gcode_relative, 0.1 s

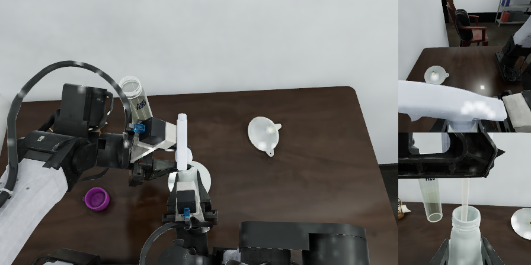R 190 33 112, 100 8 -4, 8 -100 4, 36. L 201 37 202, 4 -94 -34, -100 -3 -2, 29. Camera 3 1 720, 43 2 -90, 1 -100 -1

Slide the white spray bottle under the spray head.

T1 G91 G1 X0.0 Y-0.2 Z-1.1 A-0.4 B0.3 C0.0 S25.0
T2 G91 G1 X0.2 Y0.0 Z-5.7 A0.0 B-0.4 C0.0 S19.0
